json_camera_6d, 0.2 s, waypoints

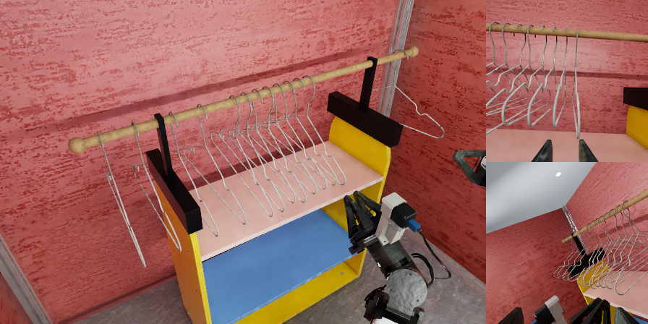R 398 -4 621, -92 -37 -10, -4 -16 99, 69. L 213 72 695, -44 -82 37, 89 -34 32, 21. Camera 952, -3 -82 -57
{"right": {"position": [0.398, -0.004, 0.621], "rotation": [0.379, -0.916, -0.131, -0.041, -0.158, 0.987], "gripper": 0.069}, "left": {"position": [0.213, 0.072, 0.695], "rotation": [0.135, -0.466, -0.874, 0.886, -0.338, 0.317], "gripper": 0.021}}

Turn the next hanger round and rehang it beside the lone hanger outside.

{"right": {"position": [0.394, -0.006, 0.624], "rotation": [0.371, -0.921, -0.118, -0.048, -0.146, 0.988], "gripper": 0.070}, "left": {"position": [0.222, 0.073, 0.709], "rotation": [0.149, -0.483, -0.863, 0.897, -0.301, 0.323], "gripper": 0.021}}
